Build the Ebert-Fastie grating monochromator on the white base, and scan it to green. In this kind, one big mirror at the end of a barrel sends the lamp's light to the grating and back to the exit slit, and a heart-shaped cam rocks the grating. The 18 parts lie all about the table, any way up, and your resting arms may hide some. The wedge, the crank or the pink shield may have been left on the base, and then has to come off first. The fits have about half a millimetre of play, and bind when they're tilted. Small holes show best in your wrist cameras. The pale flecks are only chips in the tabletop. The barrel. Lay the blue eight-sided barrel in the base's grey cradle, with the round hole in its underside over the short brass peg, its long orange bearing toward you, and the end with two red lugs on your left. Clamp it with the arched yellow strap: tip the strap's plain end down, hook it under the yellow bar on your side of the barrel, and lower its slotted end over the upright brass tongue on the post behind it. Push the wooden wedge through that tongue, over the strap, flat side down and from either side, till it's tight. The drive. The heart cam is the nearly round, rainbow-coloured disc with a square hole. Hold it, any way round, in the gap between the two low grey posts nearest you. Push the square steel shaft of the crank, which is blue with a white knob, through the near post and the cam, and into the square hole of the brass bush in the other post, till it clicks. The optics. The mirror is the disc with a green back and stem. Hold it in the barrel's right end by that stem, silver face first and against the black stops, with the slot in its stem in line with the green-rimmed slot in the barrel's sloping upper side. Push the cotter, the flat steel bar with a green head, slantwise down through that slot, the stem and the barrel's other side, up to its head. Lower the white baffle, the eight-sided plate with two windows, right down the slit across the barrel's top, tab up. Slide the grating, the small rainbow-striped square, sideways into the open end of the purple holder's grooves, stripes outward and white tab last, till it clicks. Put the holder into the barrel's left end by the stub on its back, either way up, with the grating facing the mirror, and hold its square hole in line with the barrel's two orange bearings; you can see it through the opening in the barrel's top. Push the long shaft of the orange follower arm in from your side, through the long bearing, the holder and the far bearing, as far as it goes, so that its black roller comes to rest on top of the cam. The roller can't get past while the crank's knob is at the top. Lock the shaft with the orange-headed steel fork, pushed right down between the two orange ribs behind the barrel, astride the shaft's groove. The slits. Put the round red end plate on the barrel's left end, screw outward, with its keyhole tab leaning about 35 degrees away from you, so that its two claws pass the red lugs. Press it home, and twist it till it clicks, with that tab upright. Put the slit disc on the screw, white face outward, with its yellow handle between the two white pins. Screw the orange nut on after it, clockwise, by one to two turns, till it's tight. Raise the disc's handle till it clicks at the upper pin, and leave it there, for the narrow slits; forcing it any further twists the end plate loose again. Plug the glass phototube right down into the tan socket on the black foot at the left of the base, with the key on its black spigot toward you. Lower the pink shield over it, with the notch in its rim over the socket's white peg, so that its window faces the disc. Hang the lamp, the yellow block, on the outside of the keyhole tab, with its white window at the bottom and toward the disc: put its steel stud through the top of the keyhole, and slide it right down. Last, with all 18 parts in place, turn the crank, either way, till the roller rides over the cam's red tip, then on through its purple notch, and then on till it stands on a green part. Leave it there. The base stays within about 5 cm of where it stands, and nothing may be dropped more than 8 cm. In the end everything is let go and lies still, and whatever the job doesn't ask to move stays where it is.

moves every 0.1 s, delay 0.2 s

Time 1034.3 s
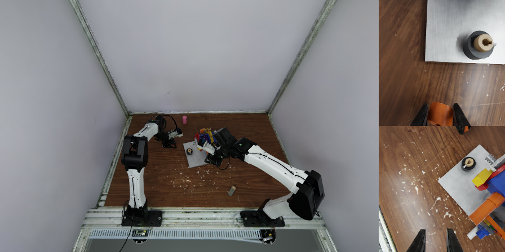C550 R521684343451584522548505588026 L472718386551586501528485405030

L475503490497485523490
L474503489496485523490
L480502491497488517490
L480502492497489516490
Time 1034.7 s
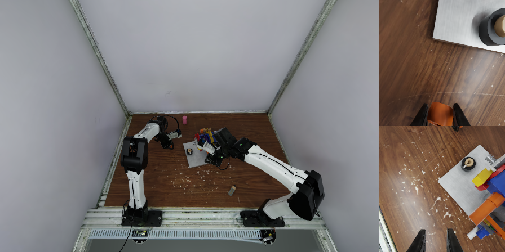C550 R521684343451584522548505588026 L467719384532595503542489410030

L482501492498490516490
L483500492498490515490
L487498494499493512490
L487497494500493511490
